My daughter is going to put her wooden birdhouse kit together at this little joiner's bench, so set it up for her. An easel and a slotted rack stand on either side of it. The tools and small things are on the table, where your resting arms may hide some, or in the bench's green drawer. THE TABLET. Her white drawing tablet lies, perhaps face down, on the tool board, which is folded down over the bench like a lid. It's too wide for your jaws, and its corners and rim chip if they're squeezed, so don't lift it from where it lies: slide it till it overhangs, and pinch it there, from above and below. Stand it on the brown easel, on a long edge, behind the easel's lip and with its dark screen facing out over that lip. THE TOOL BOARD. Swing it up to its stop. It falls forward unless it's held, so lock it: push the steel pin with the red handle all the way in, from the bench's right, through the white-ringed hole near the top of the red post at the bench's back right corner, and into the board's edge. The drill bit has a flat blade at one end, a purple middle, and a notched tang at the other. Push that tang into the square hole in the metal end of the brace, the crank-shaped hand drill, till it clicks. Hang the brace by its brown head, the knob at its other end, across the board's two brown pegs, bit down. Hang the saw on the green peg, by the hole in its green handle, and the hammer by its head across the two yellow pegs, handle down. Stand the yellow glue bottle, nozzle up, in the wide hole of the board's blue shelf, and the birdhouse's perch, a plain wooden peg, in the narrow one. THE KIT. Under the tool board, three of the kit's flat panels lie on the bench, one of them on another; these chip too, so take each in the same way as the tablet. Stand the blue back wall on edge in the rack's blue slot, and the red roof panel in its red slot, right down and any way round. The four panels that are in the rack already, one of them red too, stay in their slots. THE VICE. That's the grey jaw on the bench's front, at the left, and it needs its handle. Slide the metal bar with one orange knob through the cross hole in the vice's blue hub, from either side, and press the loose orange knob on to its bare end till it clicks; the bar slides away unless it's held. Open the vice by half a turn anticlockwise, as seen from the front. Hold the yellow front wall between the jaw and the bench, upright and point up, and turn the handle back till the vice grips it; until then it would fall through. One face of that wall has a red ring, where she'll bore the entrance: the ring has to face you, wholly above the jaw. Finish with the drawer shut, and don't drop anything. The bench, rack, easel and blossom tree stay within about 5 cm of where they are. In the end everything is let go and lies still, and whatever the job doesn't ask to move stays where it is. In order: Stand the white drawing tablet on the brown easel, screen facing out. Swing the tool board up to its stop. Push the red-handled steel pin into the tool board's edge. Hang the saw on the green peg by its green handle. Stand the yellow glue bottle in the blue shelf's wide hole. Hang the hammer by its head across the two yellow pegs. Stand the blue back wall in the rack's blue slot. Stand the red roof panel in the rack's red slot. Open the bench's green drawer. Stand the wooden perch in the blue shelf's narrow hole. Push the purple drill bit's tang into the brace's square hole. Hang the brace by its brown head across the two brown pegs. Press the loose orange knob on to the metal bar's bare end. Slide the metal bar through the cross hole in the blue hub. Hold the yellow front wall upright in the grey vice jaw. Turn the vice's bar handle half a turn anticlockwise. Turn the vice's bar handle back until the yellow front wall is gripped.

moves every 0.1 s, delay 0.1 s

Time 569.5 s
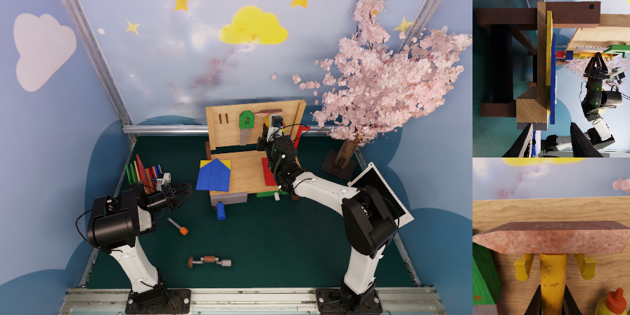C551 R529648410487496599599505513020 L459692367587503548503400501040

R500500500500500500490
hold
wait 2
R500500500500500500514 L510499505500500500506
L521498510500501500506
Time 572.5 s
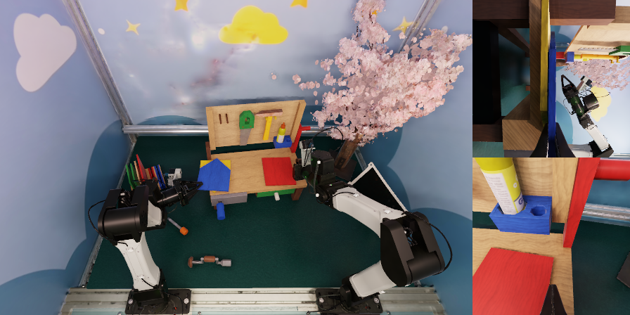C551 R563682394480549585598501522000 L469691372588502548502400501006

R505517489490493496500 L498494498
R499510491494494497500 L496490497
R497505494497496498500 L493487496
R498502496498497499500 L492485495
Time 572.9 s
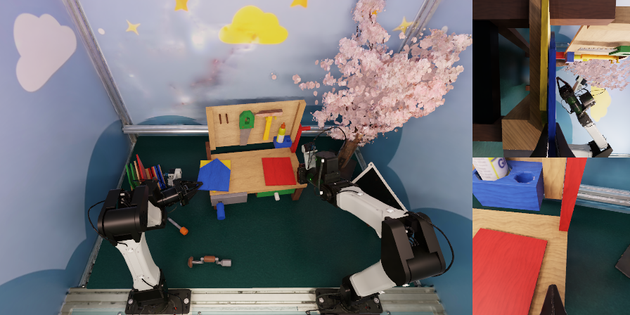C551 R564686392478555581597501525000 L469691372588503548502400502006

R498502497498497499500 L490486495
R498502497498497499500 L490487494
R499501497 L491488493
L492487492
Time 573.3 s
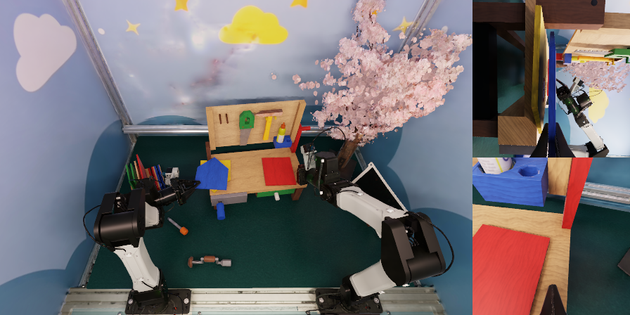C551 R564687391477557579596501528000 L466689372587503549502400503006

R501498500 L493488492
R501497501 L495490493
R501496501 L496493494
R500496501 L497493495
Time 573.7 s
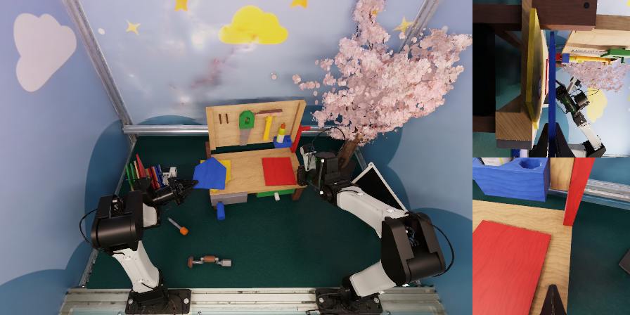C551 R564687390477558578596501528000 L465687371587503549501400504006

R500496501 L497493495503500502496
R500496501 L498493495503500502496
R500496501 L498492496503500502496
R500496501 L498495496
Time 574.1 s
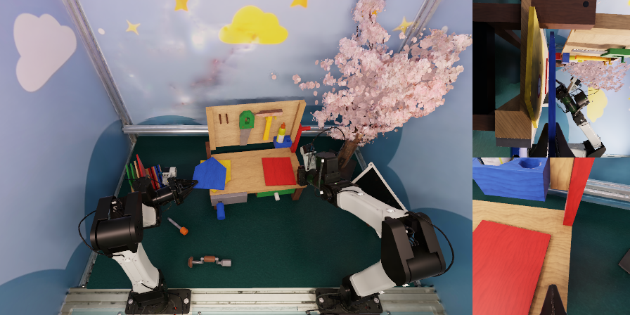C551 R564687390477558578596501528000 L464686371587503549502400502006

R500496501 L499499497
R500496501 L500502498
R500497501 L500501498
R500498501
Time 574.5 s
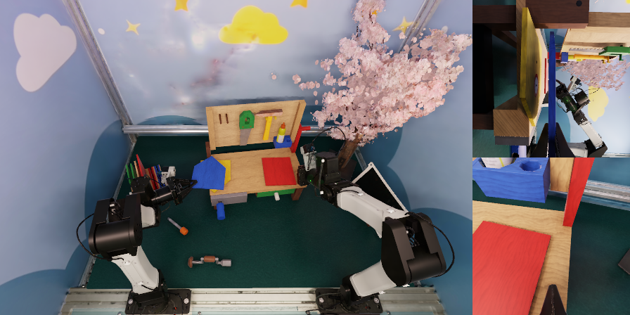C551 R564687390477557579596501528000 L464686370587503549503400501006

hold
hold
hold
hold
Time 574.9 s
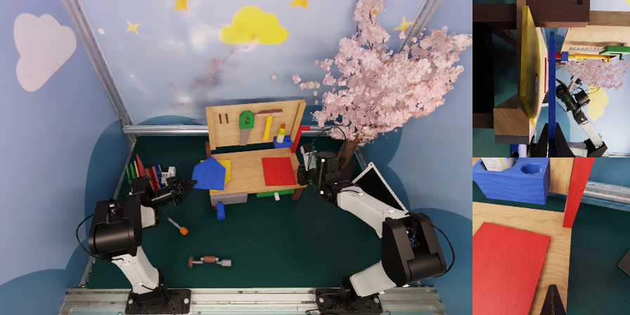C551 R564687390476557579596501528000 L464685370587503548503400501006

hold
R498505505 L496488493499499505496
R496509510 L492476485498498510496
R494513513501501500500 L490469481498497513496
R493518514 L488472482495496517496
R493522513 L487484482489495518496
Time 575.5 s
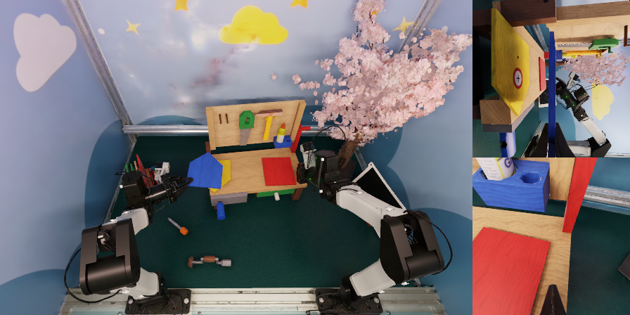C551 R563687393476556580596501528000 L461671365585510552515401494006

R495517511 L489498484486495515496
R494513508 L487497482486494517496
R493511505 L485493481486494520496
R494514504 L482489484488494523496
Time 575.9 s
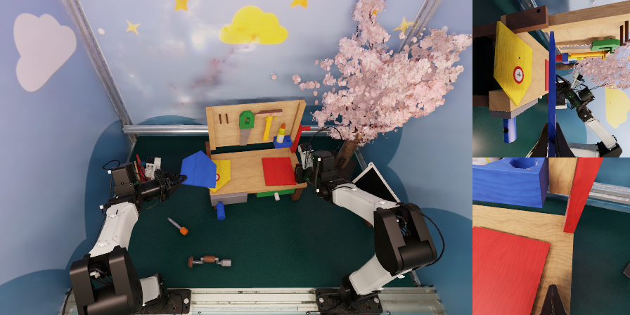C551 R562689395476555580596500528000 L457666362578528556532405503006

R496518503 L480487486489494525496
R498520502 L479493488489494525496
R499520501 L478497491488493525496
R499519499497501499500 L477501496488493526496
